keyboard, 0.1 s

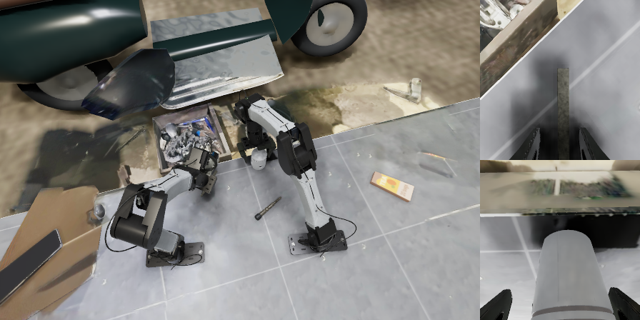R 58 913 506, 10 94 -32, 96 -1 27, 92. L -139 957 421, 16 93 32, 89 1 -46, 38. Camera 973, -1 88 48, 100 1 0

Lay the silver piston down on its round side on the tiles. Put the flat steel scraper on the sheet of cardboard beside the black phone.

-
